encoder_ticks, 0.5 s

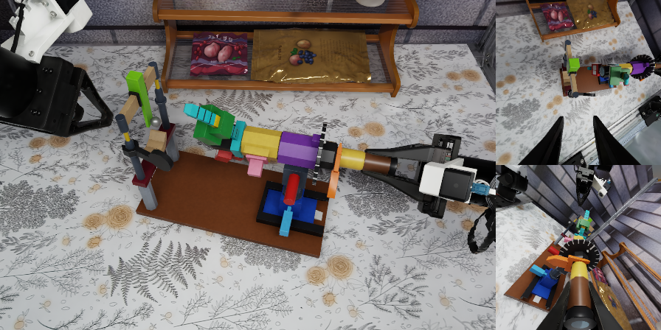R joints -7 81 23 43 -82 -58, 276 -172 174, 27 96 -5, 71 -17 68, 23. L joints -17 74 84 -68 15 -1, 277 174 268, 40 -39 -83, -40 -89 23, 44. Camera -30 4 590, 59 -2 -81, -2 -100 1
1966,2973,2314,2535,1119,1385,23,1852,2895,3004,1270,2220,2033,44

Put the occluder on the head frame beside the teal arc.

1965,2979,2313,2547,1111,1846,0,1852,2895,3004,1270,2220,2033,43
